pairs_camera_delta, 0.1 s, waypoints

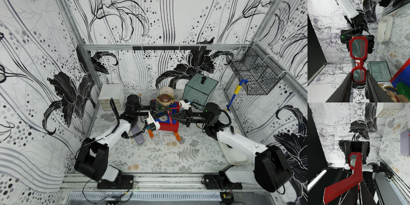R 104 74 701, -100 -4 3, 0 63 78, 6. L 68 44 716, 100 0 3, -2 63 78, 29. Camera 901, -1 -63 -77

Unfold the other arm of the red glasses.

R: position x=+11 y=+2 z=-4 rotation rx=-0.5 ry=+8.9 rz=+11.7 grip=-6 | L: position x=-17 y=+6 z=-5 rotation rx=-1.0 ry=-8.9 rz=-11.2 grip=-14
